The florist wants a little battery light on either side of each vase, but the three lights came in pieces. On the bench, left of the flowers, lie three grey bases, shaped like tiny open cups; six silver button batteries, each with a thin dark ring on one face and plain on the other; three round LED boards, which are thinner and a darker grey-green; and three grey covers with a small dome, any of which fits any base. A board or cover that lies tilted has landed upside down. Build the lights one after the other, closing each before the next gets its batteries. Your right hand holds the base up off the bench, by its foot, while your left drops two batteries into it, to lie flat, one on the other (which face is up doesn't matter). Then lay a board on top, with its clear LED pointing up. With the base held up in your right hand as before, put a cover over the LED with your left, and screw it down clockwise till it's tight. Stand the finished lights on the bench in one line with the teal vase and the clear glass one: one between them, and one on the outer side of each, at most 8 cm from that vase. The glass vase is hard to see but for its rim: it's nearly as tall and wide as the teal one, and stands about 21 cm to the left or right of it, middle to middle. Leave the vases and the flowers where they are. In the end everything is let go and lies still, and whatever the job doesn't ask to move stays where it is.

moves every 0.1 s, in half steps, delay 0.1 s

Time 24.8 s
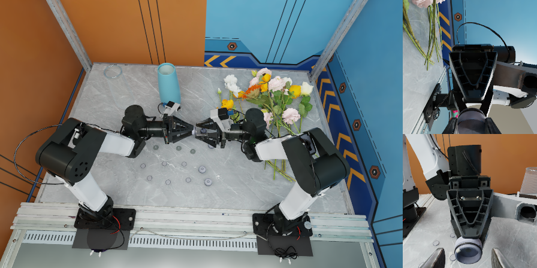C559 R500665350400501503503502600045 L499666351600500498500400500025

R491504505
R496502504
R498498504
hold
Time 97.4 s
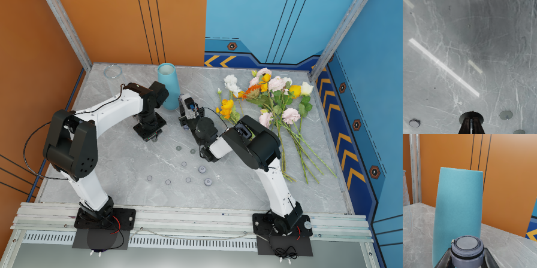C559 R487675394456485589590489542026 L461690358501600500573500569003

L500390492502498485497
R474508483500496500490 L500390492502498485497
R450514467500490500490 L500390489502498485497
R427518453500484500490 L499388490502498485497
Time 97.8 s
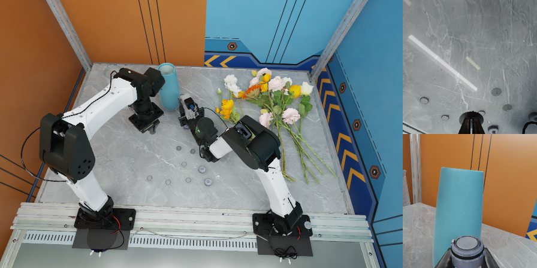C559 R483677391453486587588488545026 L461674359505600500573496569003

R442512464501488501490 L498416489501498486497
R445498464504488504490 L486438494502498485497
R445488461505488506490 L475456499501500486497
R434484449505484506490 L467452511505498485497
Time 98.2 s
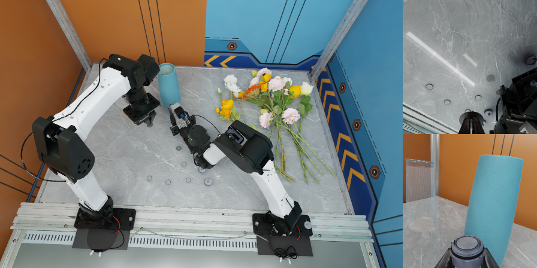C559 R476680385447488584585488551026 L458667358507600498572496569003

R427486436505482506490 L478470515508500485497
R428486431504482504490 L491498511508502488497
R437486438504484504490 L500520506505502490497
R456484459504488504490 L503518506505500490497
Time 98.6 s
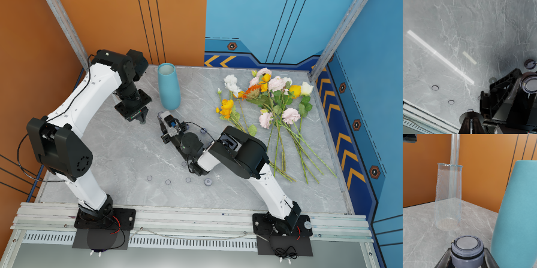C559 R465680374439487578579488560026 L454667359509600496572496569003

R466484466504492504490 L508500512509500489497
R470484471503492506490 L508490514512498489497
R469484469503492506490 L508488512510498490497
R469484469503492506490 L507488510510498490497
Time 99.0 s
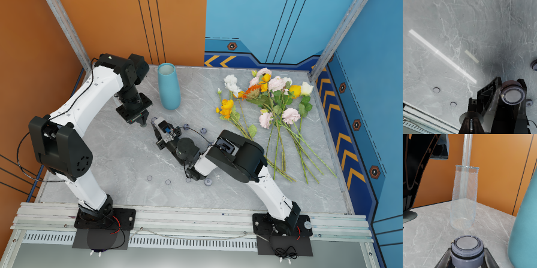C559 R460680368435487575576488564026 L454669360509599496573496569003

R474484475503494506490 L505488509510498490497
R478484479503496506490 L505488509510498490497
R479484484503496506490 L504488507509498492497
R481484485503496506490 L504486504507498493497
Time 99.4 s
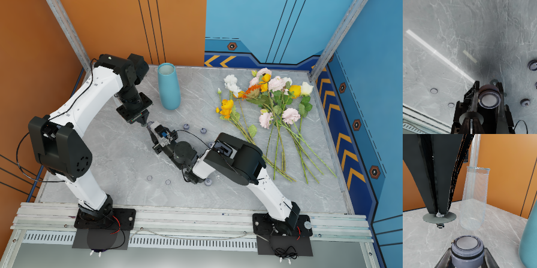C559 R458680365432487573574488567026 L455669360512599498572493569003

R482484487503496506490 L503490503504498496497
R482484487503496506490 L501496501
R483484488503498506490
R488484492503498506490
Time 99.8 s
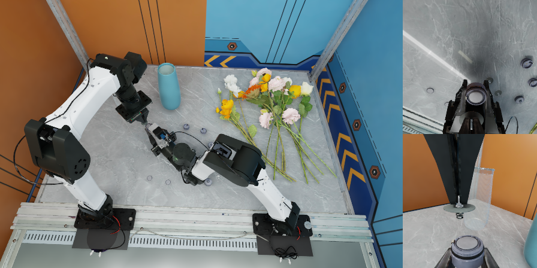C559 R456680363431487571573488568026 L455667361514599501572490569003

R489484497503500506490
R492484500503500506490
R492484500503500506490
R492484500503500506490
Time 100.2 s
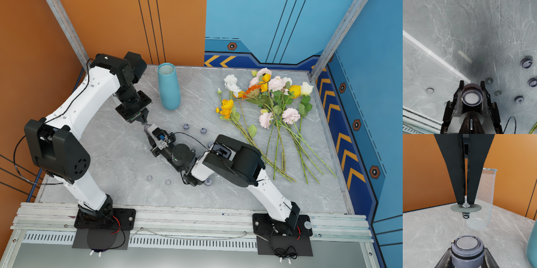C559 R456680362431487571572488568026 L455667361514599501572490569003

R492486500
R496492498
hold
hold
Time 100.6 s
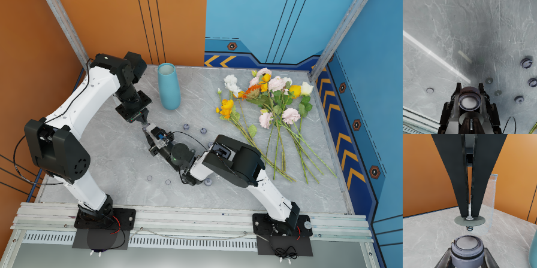C559 R455678362431485571572489568026 L455667361514599501572490569003

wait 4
L500506500
L500512500
L500518500
L500524500
L500524500
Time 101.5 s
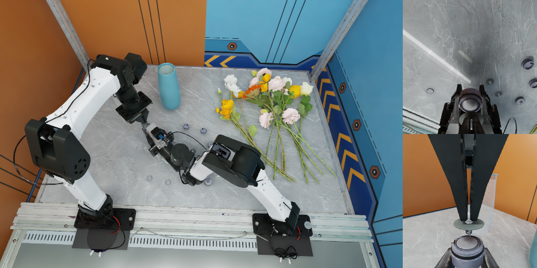C559 R455678362431485571572489568026 L455669360513599499571491569003

L501516501
L500508503
L501502504
hold
